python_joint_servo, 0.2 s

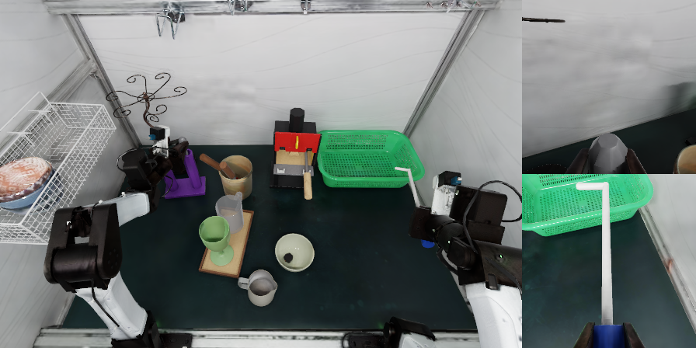R joints -14 47 60 -55 1 1, 243 -362 260, 72 -18 -67, -24 -97 0, 22. L joints 6 105 59 45 29 0, 528 281 233, 92 -39 -2, -39 -92 1, 25. Camera -78 14 792, 65 1 -76, 1 -100 -1
right.servo_j([-0.241, 0.822, 1.042, -0.954, 0.018, 0.015])
right.gripper.move(0.022)
left.servo_j([0.106, 1.829, 1.029, 0.777, 0.507, 0.001])
left.gripper.move(0.025)

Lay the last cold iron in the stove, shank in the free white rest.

right.gripper.move(0.000)
left.servo_j([0.105, 1.750, 1.093, 0.647, 0.508, -0.002])
left.gripper.move(0.000)
